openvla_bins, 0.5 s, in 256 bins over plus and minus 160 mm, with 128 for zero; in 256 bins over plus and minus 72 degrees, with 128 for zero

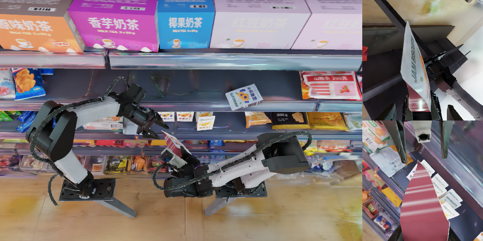R -10 126 826, -32 -56 77, 69 -69 -22, 41. L -78 48 854, 78 53 32, 62 -72 -32, 56. Camera 1111, 2 -49 -87

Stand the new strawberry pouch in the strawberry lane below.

128 128 128 128 128 128 84 128 128 129 129 128 128 156
